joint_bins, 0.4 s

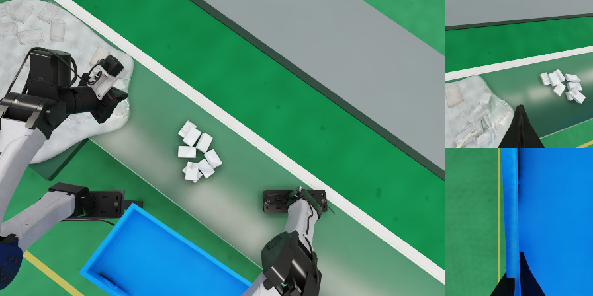R joints 129 126 112 -62 17 72, -266 93 109, 8 35 -93, 82 -55 -14, 4. L joints -11 65 51 -41 30 29, 268 179 180, 39 -57 -72, -77 -63 8, 0. Camera -4 -5 849, 20 -10 -97, -2 -100 10

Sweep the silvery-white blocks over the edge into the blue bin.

129 148 85 189 127 129 0 96 197 122 208 171 175 0
